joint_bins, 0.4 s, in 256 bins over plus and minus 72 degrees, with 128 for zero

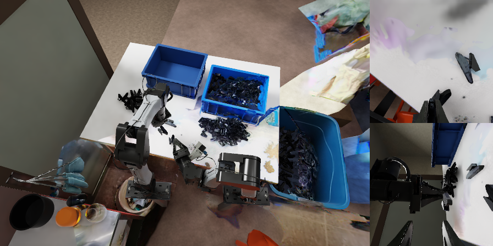R joints 81 106 26 79 56 90, 193 107 138, 90 43 -1, 0 -1 -100, 38. L joints -9 98 76 -68 -5 -48, 305 199 98, 1 9 -100, 64 -77 -6, 11. Camera -133 43 959, 46 3 -89, 5 -100 -1

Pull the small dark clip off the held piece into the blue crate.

123 130 133 126 123 128 106 121 129 133 122 126 106 15
